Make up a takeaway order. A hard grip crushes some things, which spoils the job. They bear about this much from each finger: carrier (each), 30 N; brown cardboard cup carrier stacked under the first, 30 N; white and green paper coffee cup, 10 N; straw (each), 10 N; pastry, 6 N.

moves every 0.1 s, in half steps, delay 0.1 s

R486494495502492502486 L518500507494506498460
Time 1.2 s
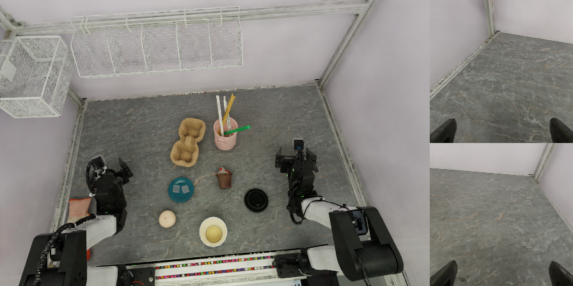C565 R573704339519537591597482488092 L398703323454533583588501548092

R475486490504486502486 L535500513488512497460
R457476483508476505492 L560494525482520495465
R445462482512468505500 L578484530478526494485
R445462486510468505500 L566484523480522495493
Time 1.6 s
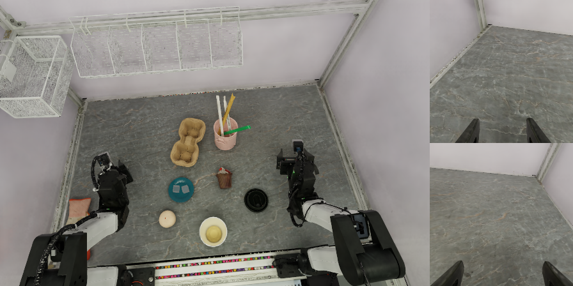C565 R571703337514536592598482492079 L404704326460539583591504542042

R443462488510466505500 L569490519474520494500
R441466486510464505500 L571500513468518494500
R439470483508464503500 L573498515468518494500
R435468481510462503500 L579496516468520494500
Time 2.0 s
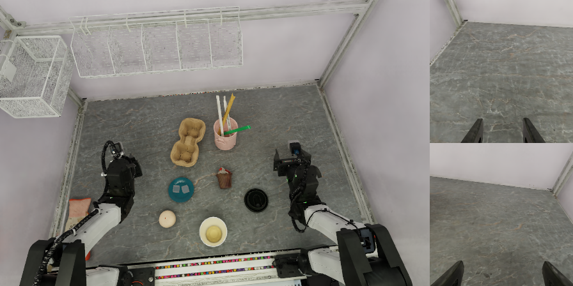C565 R564698336499531595599485506079 L416701331471549582595506530039

R433464481510460503500 L577502514464518493500
R437466481510462503500 L571510511462518495500
R435466479510460503500 L575520512460518495500
R434468477510460503500 L576528508458520497500
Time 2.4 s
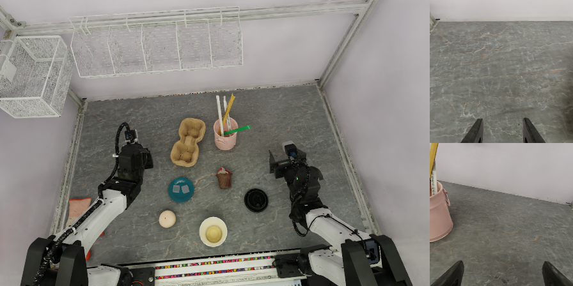C565 R556693334483526595597486521079 L429697337482559579598506518039

R436468477510462503500 L572528505460518497500
R436466475512460503500 L576524506460518495500
R434464475512460503500 L576522508460518495500
R438464475514462505500 L574520506462518495500
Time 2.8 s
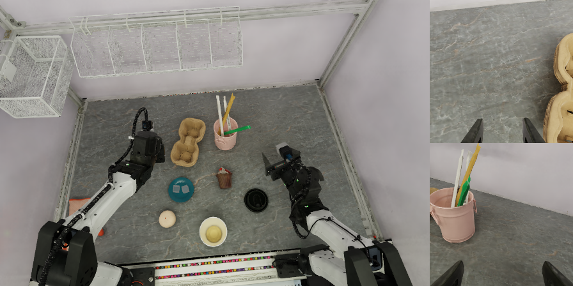C565 R548689331467522592592486536079 L442698341491571570600507506039

R436458473516460505500 L574520504460520495500
R436454471518460505500 L576522502460520497500
R438448471518462505500 L572520501460520497500
R432442467521458508500 L576524500460520497500
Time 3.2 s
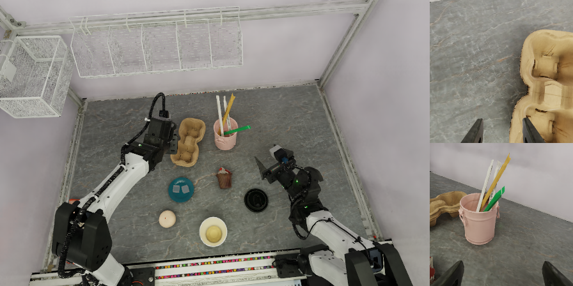C565 R540687328452519586585486551079 L455698347500581559600504494039

R430438465523456508500 L575526496458522499500
R440442471521462508500 L559526490464518499500
R439440463523458508500 L549536486464516501500
R433436457527456510500 L539546483464516503500
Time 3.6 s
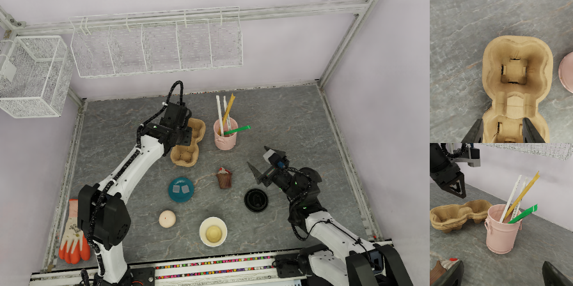C565 R532683323437514576575485564079 L468699351508588548599500484039

R431436451529454510500 L523540484472512504500
R438442449527456510500 L510532479478508504500
R449454454523462508500 L498522472484506505500
R462464465518472505500 L497510480490504503500
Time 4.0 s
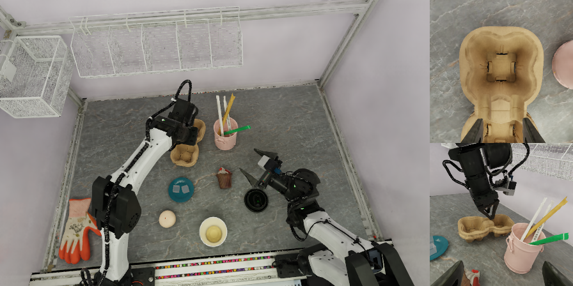C565 R523677316422503562560481577079 L472703350509592537598498480039

R468470470516476505500 L499508486492504501500
R472476472512480505500 L499508488494502502500
R474478474512482503500 L499506490494502502500
R476480476510484503500 L498504494
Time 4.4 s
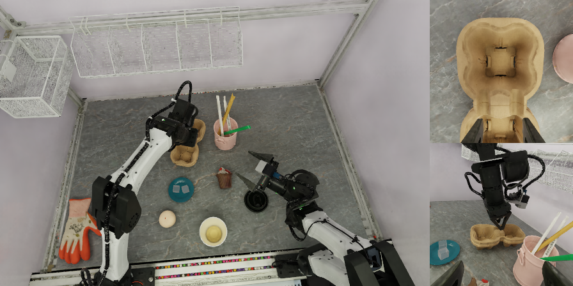C565 R519674313417500555554478581079 L472703349509593535598498479039

R479482480508486503500 L500504498
R481482481508486503500 L500504500
R481482483508486503500 L500504500
R481482483508488503500
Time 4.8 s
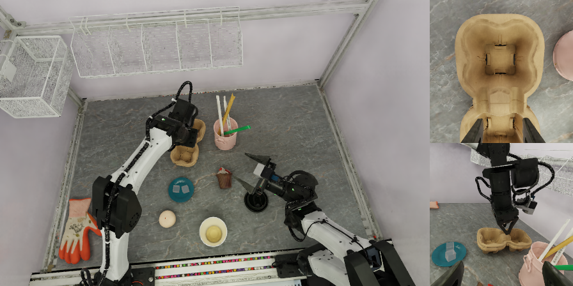C565 R517673311414498551550477584079 L472704349509594534598498479039

R485484487508492503500
R488486493506494502500
R492488495506496502500
R494490498504496502500
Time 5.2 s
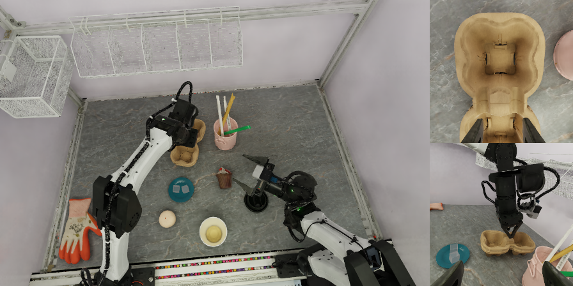C565 R515673309412497548547476585079 L472704349509594534598498479039

R494490498
R494490498
R494490498
R496492498
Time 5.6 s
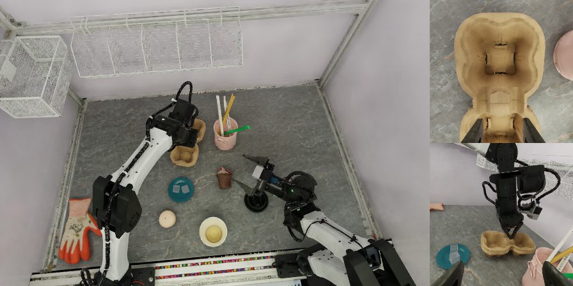C565 R515672309412496547547475585079 L472704349509594534598498479039

R498492500
R498494502
R500496502
hold
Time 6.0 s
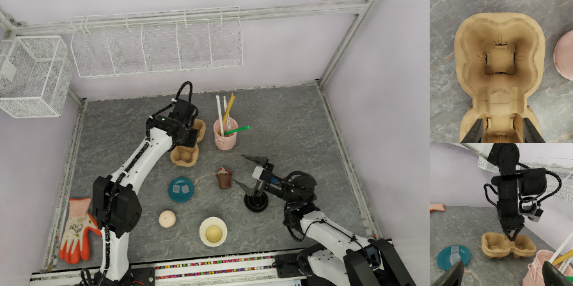C565 R515672309412495547546475585079 L472704349509594534598498479039

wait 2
L494504506
L487510511
L489516511
L495522510
L495528512
L493530510
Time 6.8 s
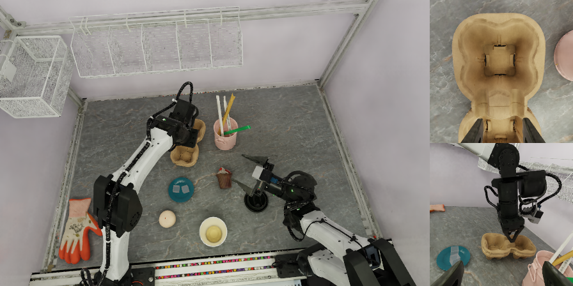C565 R515671309412495546546475585079 L472705349509594534598498478039

L493534508
L491532507
L491524507
L491522507
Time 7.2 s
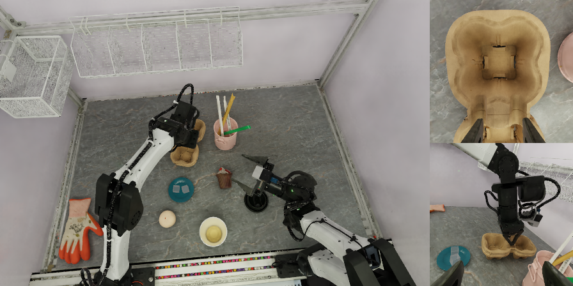C565 R515671309412495546546475585079 L472708350509594534597498478039

L492522505
L492524505
L492524505
L490520505
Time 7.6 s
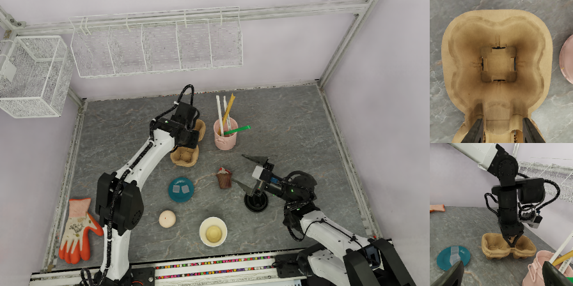C565 R515671309412495546546475585079 L473710350509593535597498478039

L490518503
L490514503
L490514501
L490512501498498502495
